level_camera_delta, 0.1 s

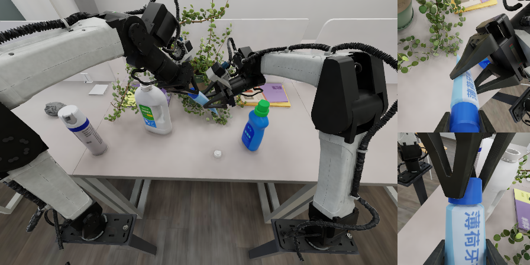R 16 359 442, -91 36 -20, -27 -14 95, 41. L -26 306 425, 56 78 26, 78 -41 -47, 30. Camera 548, -1 77 64, 100 1 0

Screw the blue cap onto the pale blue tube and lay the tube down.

R499498499499499502459 L500506497535551519497
